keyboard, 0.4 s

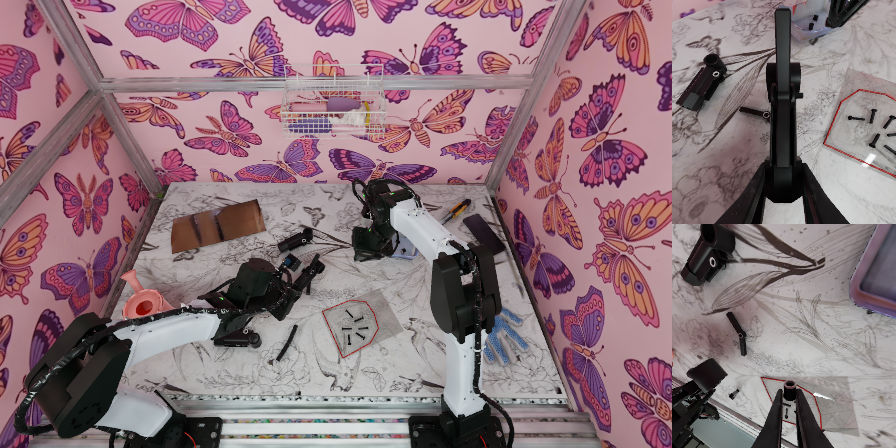R 57 780 507, -36 93 4, 93 36 5, 10. L -112 800 421, 49 68 54, 74 0 -67, 30. Camera 884, 0 78 62, 100 1 0

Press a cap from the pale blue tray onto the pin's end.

R> a17 r6 s29 q16 j3 x10 L> x30
